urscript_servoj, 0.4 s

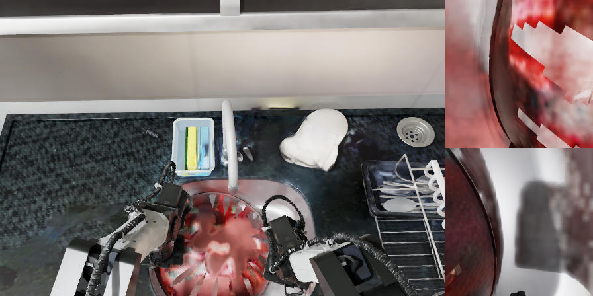R joints 21 120 47 -9 2 37, 295 -124 -103, 14 1 -99, -28 -96 -4, 0. L joints -15 119 65 -41 -8 -13, 317 169 -43, -4 15 -99, -4 -99 -15, 3. Camera 77 19 912, 49 0 -87, -2 -100 -1
servoj([0.3721, 2.0995, 0.8229, -0.1638, 0.0397, 0.6505]) # right
rq_move(255) # right
servoj([-0.2560, 2.0692, 1.1346, -0.7130, -0.1338, -0.2250]) # left
rq_move(247) # left

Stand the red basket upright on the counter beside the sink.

servoj([0.3725, 2.0857, 0.8243, -0.1747, 0.0387, 0.6489]) # right
servoj([-0.2720, 2.0961, 1.1141, -0.5569, -0.0603, -0.2400]) # left
rq_move(245) # left
